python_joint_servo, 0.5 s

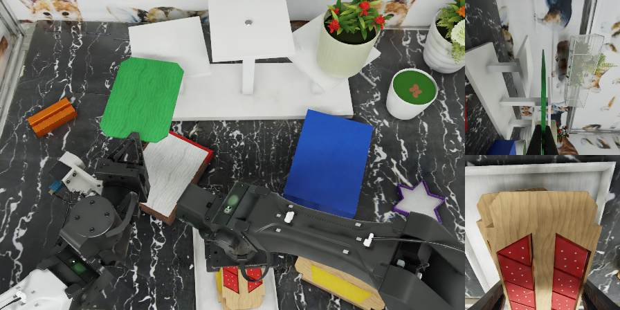R joints 62 109 78 -60 0 57, 162 -1 46, -1 -2 -100, 8 -100 2, 75. L joints -37 62 18 42 -31 -90, 316 180 212, 100 -9 -4, 4 -4 100, 3. Camera -17 6 836, 44 1 -90, 2 -100 -1
right.servo_j([1.075, 1.902, 1.363, -1.046, 0.004, 1.000])
right.gripper.move(0.075)
left.servo_j([-0.649, 1.076, 0.306, 0.725, -0.545, -1.569])
left.gripper.move(0.003)

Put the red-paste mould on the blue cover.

right.servo_j([0.798, 1.745, 1.492, -1.348, -0.001, 0.947])
right.gripper.move(0.060)
left.gripper.move(0.000)
